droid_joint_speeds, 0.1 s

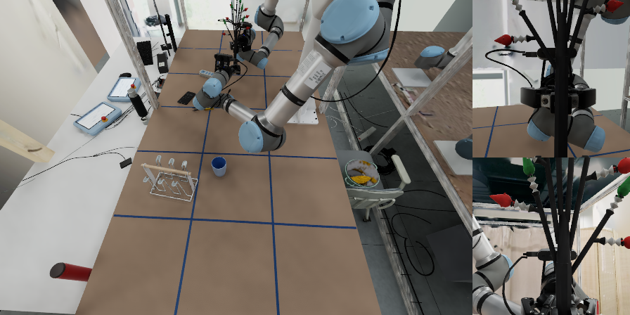R joints 30 -59 91 19 92 21, 416 -2 416, 26 95 16, 96 -27 -1, 15. L joints -48 -134 -72 -213 -139 -37, 433 56 374, -26 -95 -18, -97 26 0, 41. Camera 373 1108 1006, 2 -57 -82, -100 -4 0

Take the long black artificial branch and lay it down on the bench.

[0.00, 0.00, 0.00, 0.00, 0.00, 0.00, 1.00, 0.07, -0.05, 0.01, 0.10, 0.04, 0.09, 0.52]
